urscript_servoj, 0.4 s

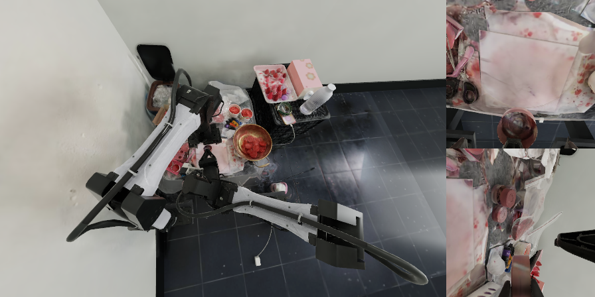R joints 68 85 43 -6 55 -53, 253 27 129, 90 6 -43, 43 11 90, 14. L joints -32 111 105 -88 6 -37, 284 29 155, -10 -6 -99, 9 -99 5, 76. Camera 112 2 654, 28 -8 -96, -11 -99 5
servoj([1.1807, 1.4786, 0.7463, -0.1093, 0.9512, -0.9220]) # right
rq_move(217) # right
servoj([-0.5656, 1.9298, 1.8342, -1.5374, 0.1094, -0.6482]) # left
rq_move(45) # left

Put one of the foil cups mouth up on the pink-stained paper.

servoj([1.1807, 1.4740, 0.7411, -0.1050, 0.9542, -0.9304]) # right
rq_move(229) # right
servoj([-0.5751, 1.9089, 1.7510, -1.4734, 0.1103, -0.6574]) # left
rq_move(47) # left
